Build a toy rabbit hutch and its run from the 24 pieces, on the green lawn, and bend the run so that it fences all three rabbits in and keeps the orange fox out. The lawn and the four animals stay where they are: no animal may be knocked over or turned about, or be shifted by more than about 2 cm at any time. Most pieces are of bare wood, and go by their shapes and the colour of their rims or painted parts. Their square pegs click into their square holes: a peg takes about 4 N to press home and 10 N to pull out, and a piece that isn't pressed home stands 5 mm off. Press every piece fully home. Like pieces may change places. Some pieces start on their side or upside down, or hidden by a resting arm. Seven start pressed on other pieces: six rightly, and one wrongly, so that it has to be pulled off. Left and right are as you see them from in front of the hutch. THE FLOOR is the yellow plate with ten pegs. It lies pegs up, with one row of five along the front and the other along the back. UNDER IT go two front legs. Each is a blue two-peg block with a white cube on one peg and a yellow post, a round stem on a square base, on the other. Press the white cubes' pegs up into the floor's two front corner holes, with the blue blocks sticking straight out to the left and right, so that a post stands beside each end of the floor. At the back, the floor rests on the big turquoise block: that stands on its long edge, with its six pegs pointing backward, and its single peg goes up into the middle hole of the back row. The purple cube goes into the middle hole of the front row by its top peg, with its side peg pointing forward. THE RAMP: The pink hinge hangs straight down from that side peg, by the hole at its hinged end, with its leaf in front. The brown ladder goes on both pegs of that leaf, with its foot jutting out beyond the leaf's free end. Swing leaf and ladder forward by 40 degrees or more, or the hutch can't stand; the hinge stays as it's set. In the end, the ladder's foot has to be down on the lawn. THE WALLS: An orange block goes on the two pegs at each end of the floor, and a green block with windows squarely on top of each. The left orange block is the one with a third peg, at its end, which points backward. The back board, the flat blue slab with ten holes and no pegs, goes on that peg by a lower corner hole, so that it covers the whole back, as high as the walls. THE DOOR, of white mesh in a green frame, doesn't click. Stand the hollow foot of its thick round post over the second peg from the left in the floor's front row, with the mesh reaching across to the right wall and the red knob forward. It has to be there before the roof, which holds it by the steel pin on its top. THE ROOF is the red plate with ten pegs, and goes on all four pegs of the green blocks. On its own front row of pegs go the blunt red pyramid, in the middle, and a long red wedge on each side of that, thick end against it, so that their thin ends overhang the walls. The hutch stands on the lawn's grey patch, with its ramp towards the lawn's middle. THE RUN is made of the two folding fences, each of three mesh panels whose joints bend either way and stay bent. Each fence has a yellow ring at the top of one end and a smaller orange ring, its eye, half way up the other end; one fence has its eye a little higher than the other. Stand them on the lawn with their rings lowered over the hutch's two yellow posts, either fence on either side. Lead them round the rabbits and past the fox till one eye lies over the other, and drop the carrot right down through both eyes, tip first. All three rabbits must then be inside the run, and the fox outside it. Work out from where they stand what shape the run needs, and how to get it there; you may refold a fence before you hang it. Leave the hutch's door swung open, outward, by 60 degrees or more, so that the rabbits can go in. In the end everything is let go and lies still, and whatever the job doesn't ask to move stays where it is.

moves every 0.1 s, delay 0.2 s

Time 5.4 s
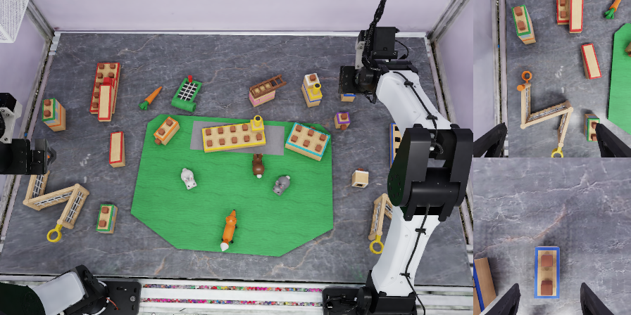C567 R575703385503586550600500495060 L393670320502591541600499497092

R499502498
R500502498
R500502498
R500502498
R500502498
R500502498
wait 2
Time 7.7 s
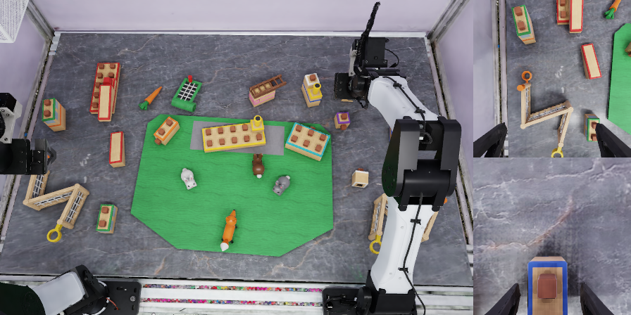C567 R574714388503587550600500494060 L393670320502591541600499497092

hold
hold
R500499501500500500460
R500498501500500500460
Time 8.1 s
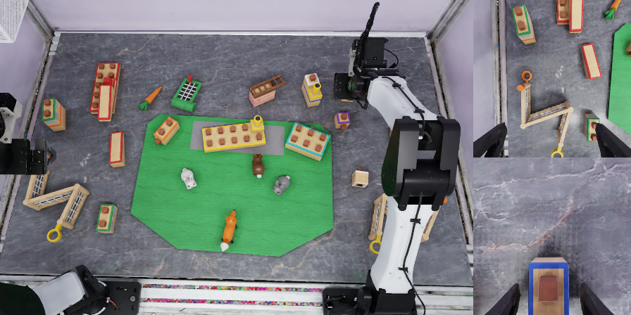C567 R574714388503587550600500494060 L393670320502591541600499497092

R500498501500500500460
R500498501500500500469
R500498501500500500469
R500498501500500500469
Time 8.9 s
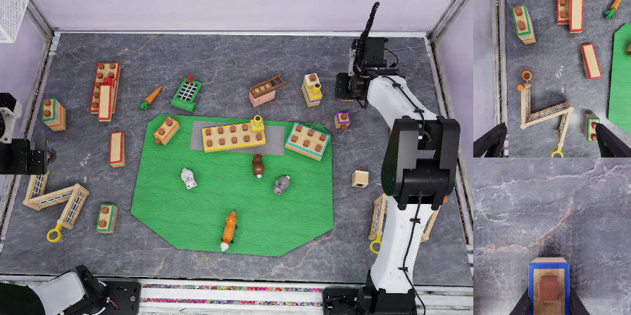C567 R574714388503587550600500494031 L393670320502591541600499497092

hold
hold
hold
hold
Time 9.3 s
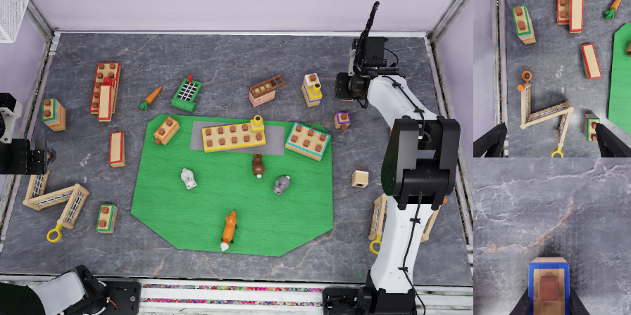C567 R574714388503587549600500494031 L393670320502591541600499497092

R500489496499500499490
R500480492497499499490
R504463489499499500490
R509447488503499500490
R521444471505498499490
R530445456507496499490
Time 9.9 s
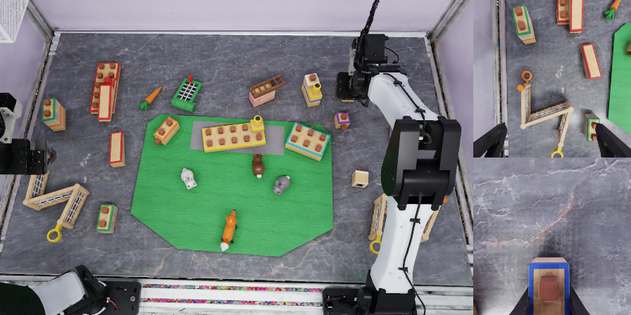C567 R574711386502589545600500494031 L393670320502591541600499497092

R537472450507497499490
R537496458508498499490
R522519474506497499490
R509529484504496500490
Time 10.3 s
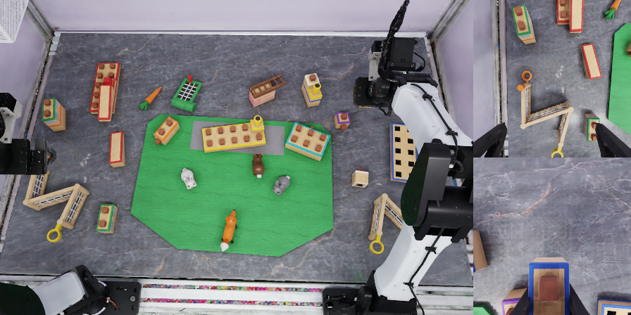C567 R584700371504587549600500493031 L393670320502591541600499497092

R502523495504496500490
R500519499504496500490
R500517501503497500490
R500519499502497500490
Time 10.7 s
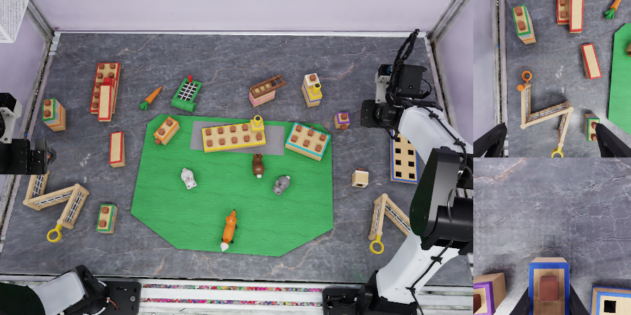C567 R586709365503588548600500494031 L393670320502591541600499497092

R500515498
R500509497
R500504498
R500504498
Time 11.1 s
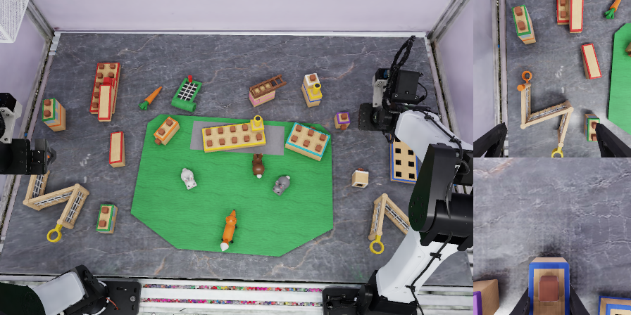C567 R586713365503587549600500495031 L393670320502591541600499497092

R499505496
R499505496
R499504496
hold
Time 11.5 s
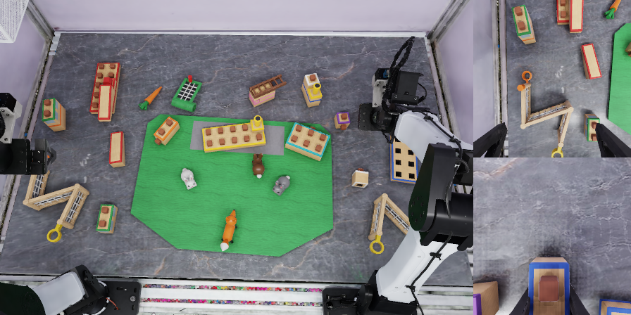C567 R586714365502587550600500496031 L393670320502591541600499497092

hold
hold
hold
hold
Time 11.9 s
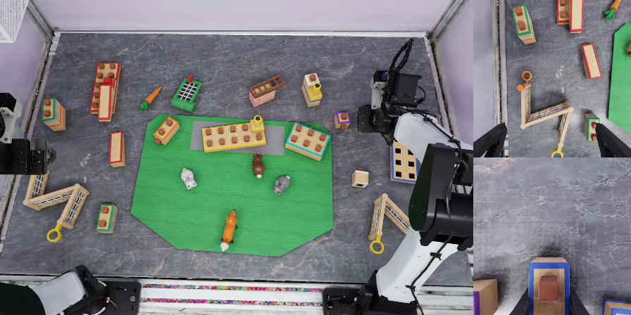C567 R585714365501586550600500498031 L393670320502591541600499497092

hold
hold
R501499499499501500522
R501500499499500500522
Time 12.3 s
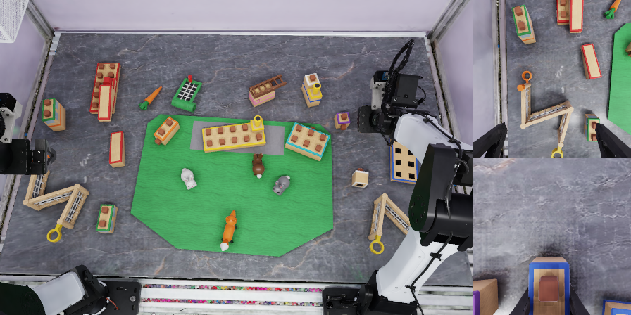C567 R585714365501586551600500498031 L393670320502591541600499497092

R501499499499500500520
hold
hold
hold
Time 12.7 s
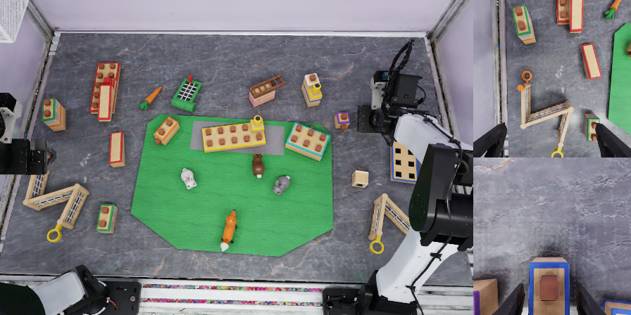C567 R585714365501586551600500498052 L393670320502591541600499497092

R500491494498500500500
R499482488496500500500
R499471487
R500460490
R499459483495501501500
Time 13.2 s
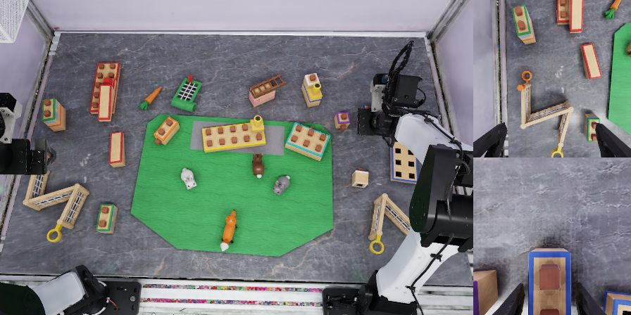C567 R585714362501589546600501498052 L393670320502591541600499497092

R497464474488501502500
R491476446471503504500
R486486420457505506500
R483491417452507505505
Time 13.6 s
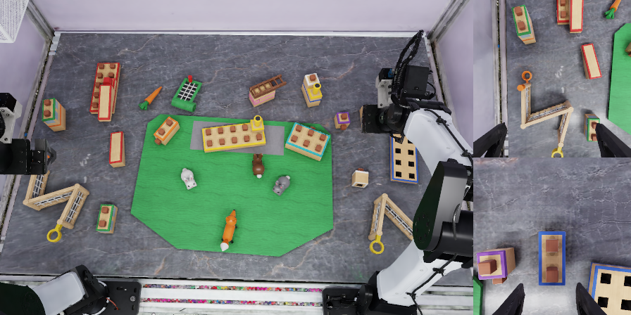C567 R584703356499592538600502497052 L393670320502591541600499497092

R483494421453508503505
R484501434457507500500
R484508441459506498500
R488511452465505497500
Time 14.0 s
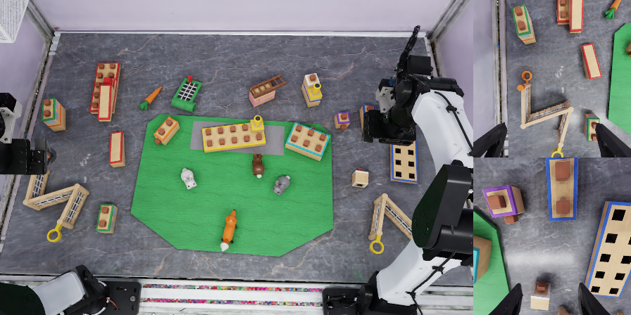C567 R579699338493600502599507490056 L393670320502591541600499497092

R491510462472504496500
R495511471480503496500
R497512478486502496500
R499509484490502497500
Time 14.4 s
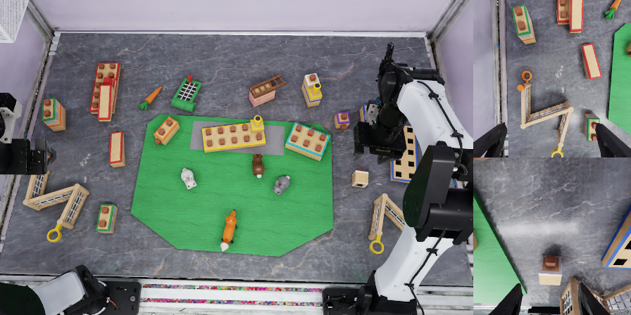C567 R575703329492597477599505486056 L393670320502591541600499497092

R500507486492501497500
R500506487493500497500
R500505488493500497500
R500505489493500497500
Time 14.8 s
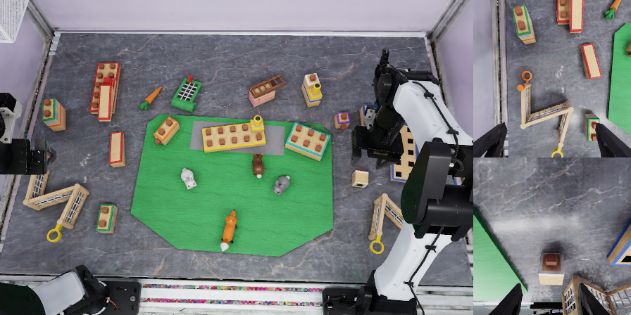C567 R575705327492596473599504484056 L393670320502591541600499497092

R500504490494500497500
R500503491494500498500
R500502492495500499500
R500501494497500499500
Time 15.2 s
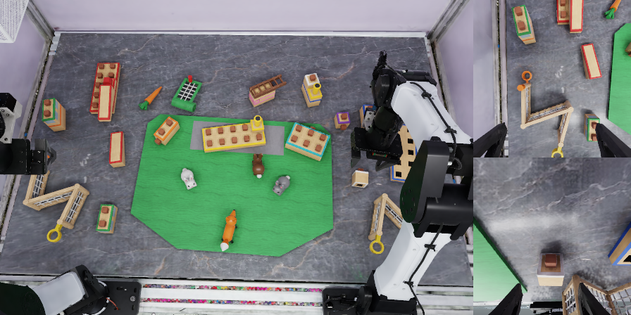C567 R575705326493595471599502484056 L393670320502591541600499497092

R500500497
hold
hold
hold
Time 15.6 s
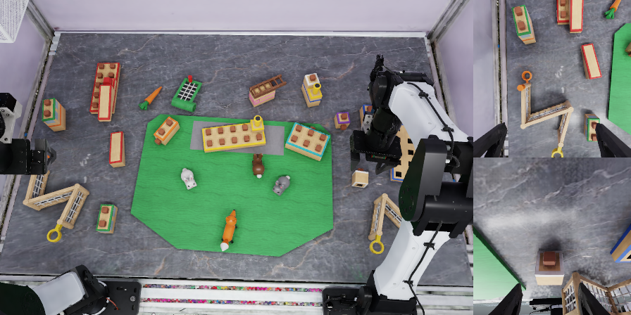C567 R575706324494594467599500484056 L393670320502591541600499497092

hold
R500505500
R499511499500499500500
R499518497
R499524499501499500500
R500523502
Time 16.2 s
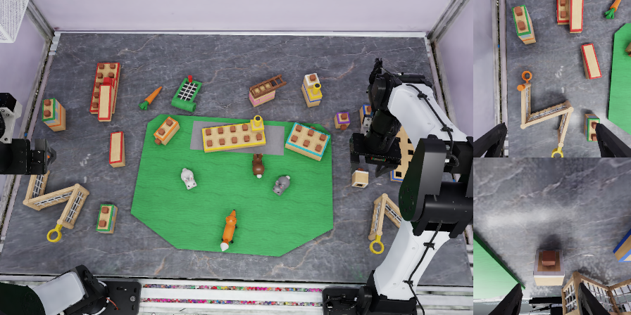C567 R574708322494593465599500484056 L393670320502591541600499497092

R500520506
R500513509504499500500
R500507509504499500500
R500505508503499500500
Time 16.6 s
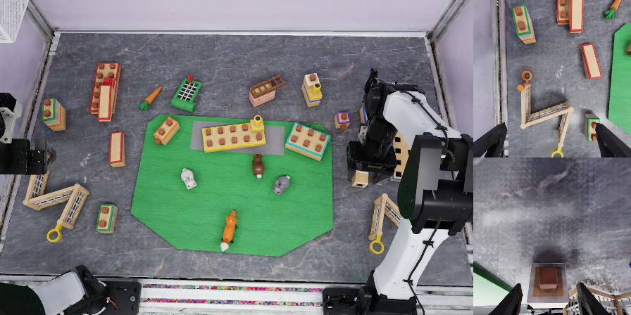C567 R574713320494593463599500484056 L393670320502591541600499497092

R500504506
R500504506
R500503506
R500503505
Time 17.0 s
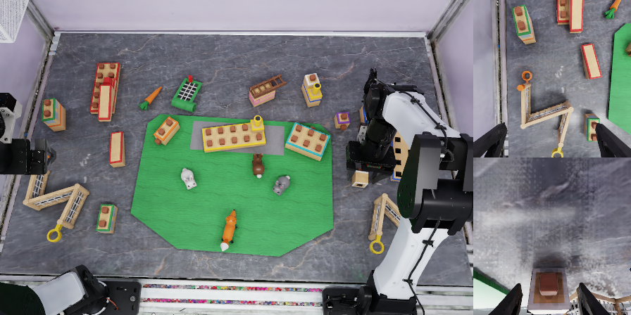C567 R574714321495593464599500484056 L393670320502591541600499497092

R500502504
R500501503
hold
hold
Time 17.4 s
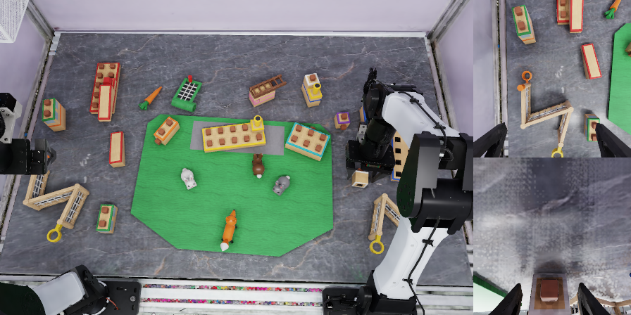C567 R574714322495594465599500484056 L393670320502591541600499497092

hold
hold
R500499500500500500460
R500499500500500500460
R500499500500500500462
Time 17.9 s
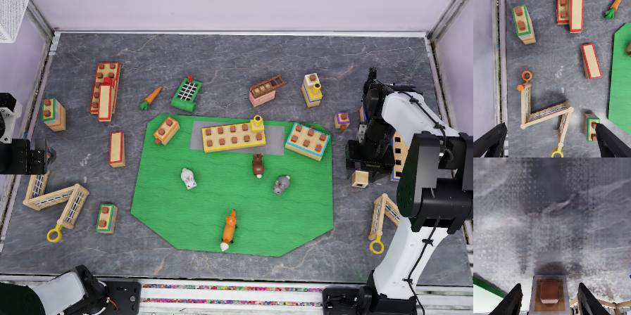C567 R574715322495594465599500484047 L393670320502591541600499497092

R500499501500500500470
R500499500500500500470
R500499500500500500470
hold
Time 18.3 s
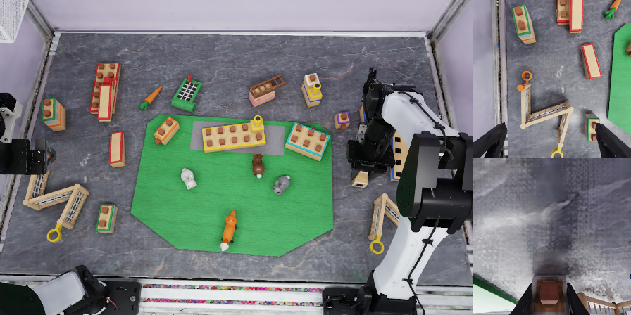C567 R574715322495594465599500484031 L393670320502591541600499497092

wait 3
R500486498
R500473496498500501490
R503459506504500502490
R506449516511501504490
R511444542527501510490
R515442565541501515490
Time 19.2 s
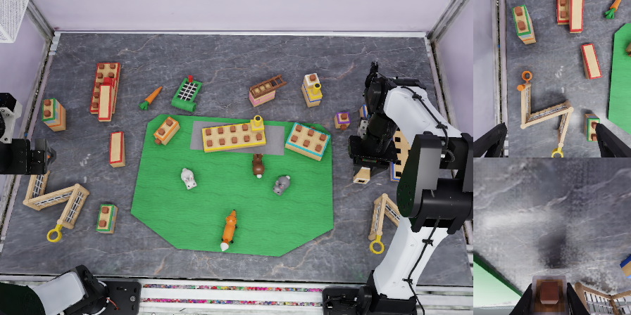C567 R574709324495594467599500485031 L393670320502591541600499497092

R522445589555499516490
R525450607565497515490
R527451613570493510490
R528450614572491505490
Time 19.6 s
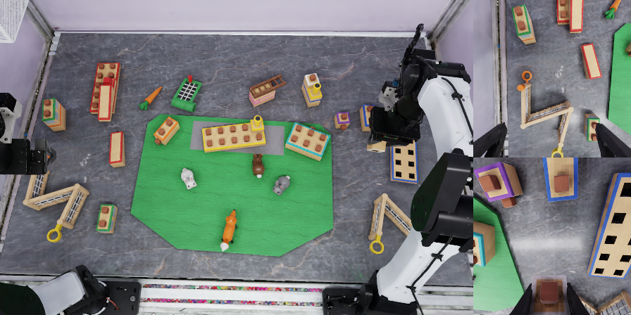C567 R583694345485598510598516487031 L393670320502591541600499497092

R529449607573488499490
R530444603575486494490
R530457592570486490490
R530472583565487487490
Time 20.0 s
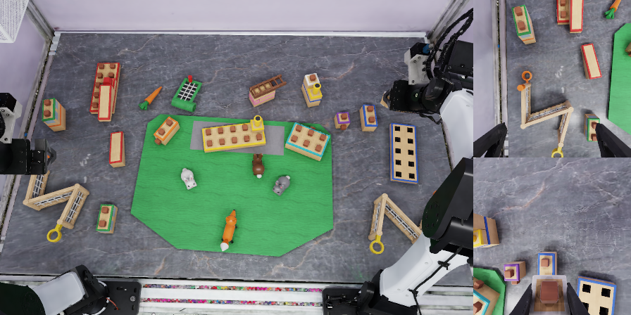C567 R594689372482577562598520504031 L393670320502591541600499497092

R525512566549488489490
R519541550536489492490
R512543532525491494490
R506530518519493496490
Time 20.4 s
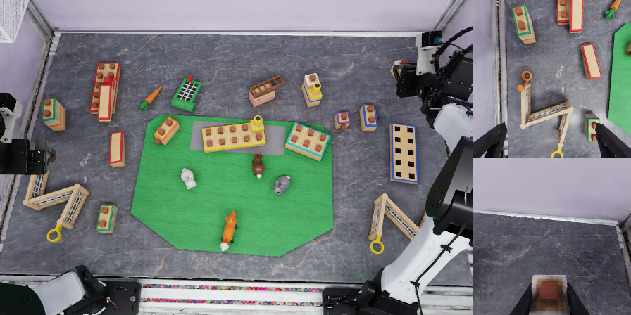C567 R603698392481548586598507518031 L393670320502591541600499497092

R502505512517495496490
R502496509515496497490
R502497506512497498490
R501502503509497499490
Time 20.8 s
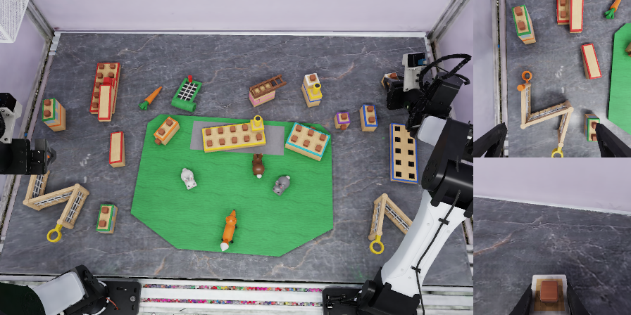C567 R604711395479542588598503521031 L393670320502591541600499497092

R501500501507498499490
R501500500505498500490
R501500499504498500490
R501500498504498500490
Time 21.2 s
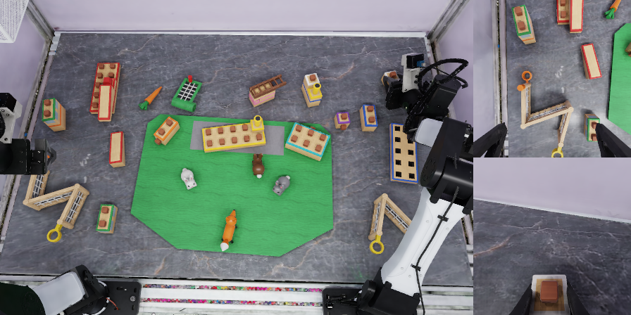C567 R604712396479539590597501522031 L393670320502591541600499497092

R502500498504498501490
R501500498504498501490
R501500498503499501490
R501500498
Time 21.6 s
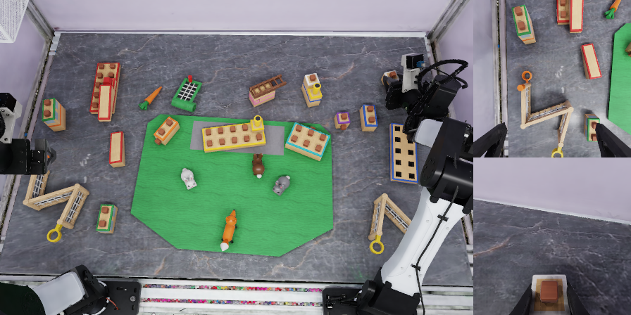C567 R604712396478537590597500523031 L393670320502591541600499497092

hold
hold
hold
hold
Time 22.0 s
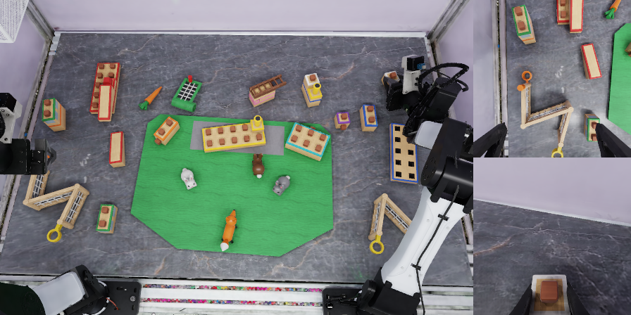C567 R604712396477535591597500524031 L393670320502591541600499497092

hold
R500500500500500500522
R500500500500500500522
R500500500500500500520
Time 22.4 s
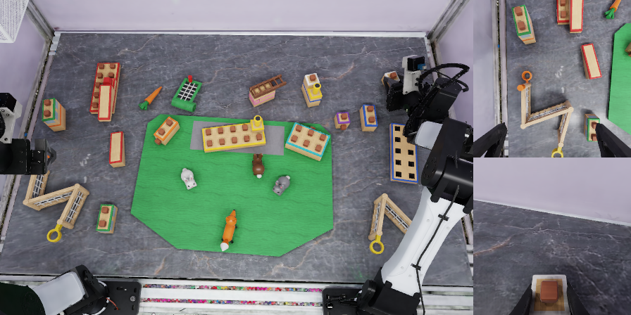C567 R604712396477535591597500524031 L393670320502591541600499497092

hold
R501498501
hold
R502489494
R504479487
R503469483499500500500
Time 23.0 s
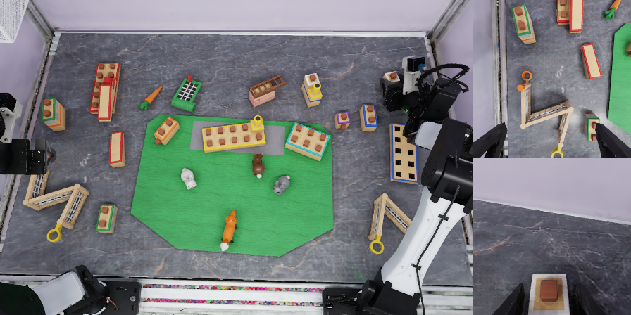C567 R604713396477536591597500524052 L393670320502591541600499497092

R501452485500500500500
R490441489495501500500
R478440491488501500500
R467446475476504499500
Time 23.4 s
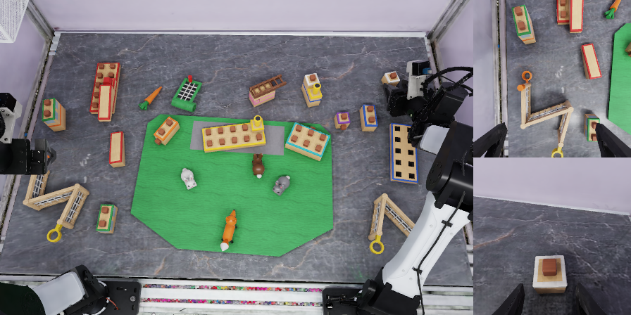C567 R605709390478539589597504522052 L393670320502591541600499497092

R457453460466505497500
R452455443460503492505
R453456430457500488505
R480479455463496484505
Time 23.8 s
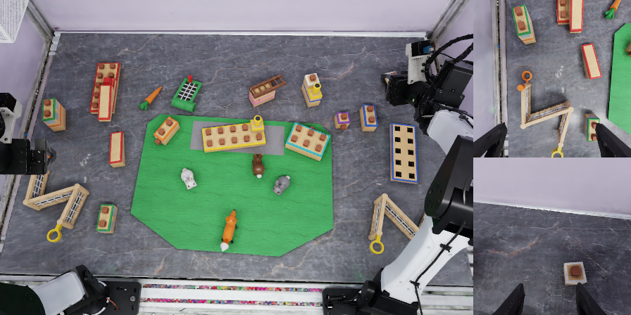C567 R592690383479559578598510519054 L393670320502591541600499497092

R505503482470494482500
R530533508477495485500
R545556519480498489500
R542553516484499493500
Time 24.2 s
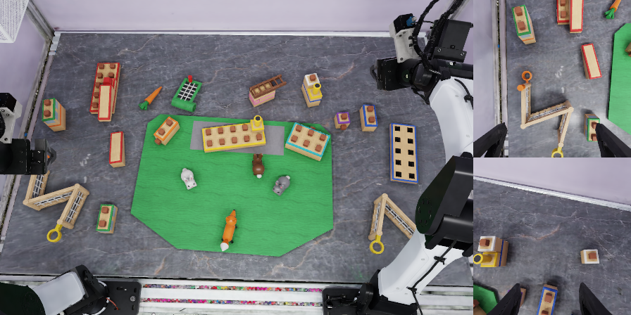C567 R588682382484578561597502523058 L393670320502591541600499497092

R534534514490498494500
R524513515496497495500
R519503519500496496500
R513506515500497496500
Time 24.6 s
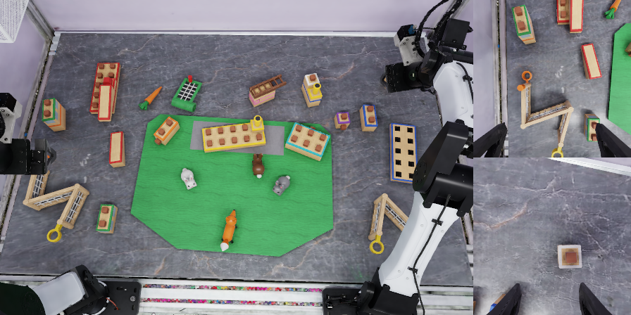C567 R601701388487586549598503521058 L393670320502591541600499497092

R508515509498497497500
R504513501497498498500
R502504500498498498500
R501495499
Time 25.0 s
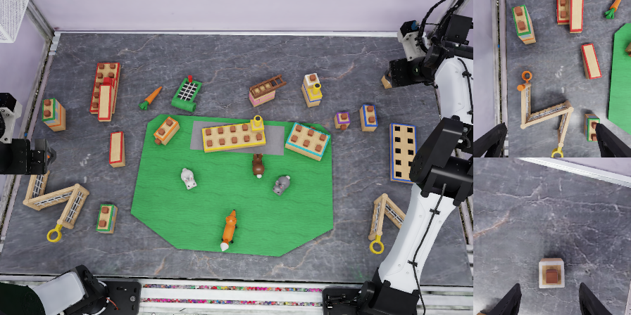C567 R604706393488587549597502522058 L393670320502591541600499497092

R501490500501498498500
R501491500
R501491500
R501491500
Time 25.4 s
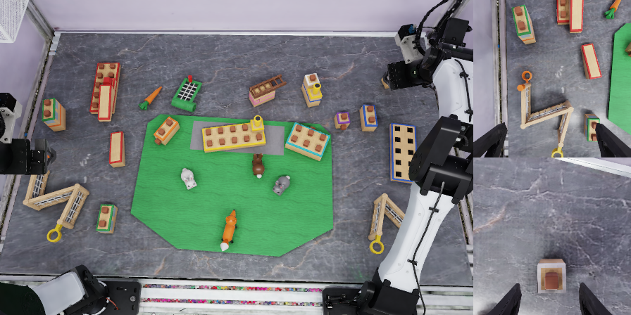C567 R604707392487587548597502523058 L393670320502591541600499497092

R501492500
R501494499
R501496499
R501496500
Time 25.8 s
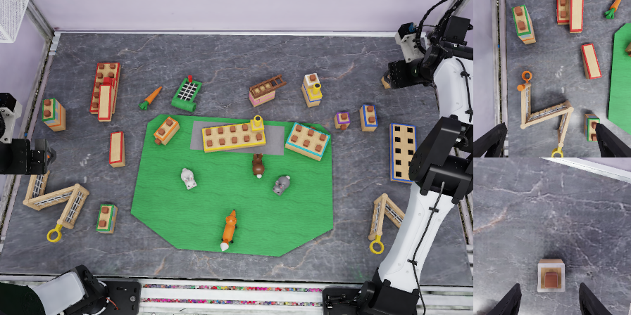C567 R604705392487587548597501524058 L393670320502591541600499497092

R501495500
R501495501
R501495501
R501495501
R500496501
R500496501
R500496501
R500496500
R500497500
R500497500
R500498500
hold
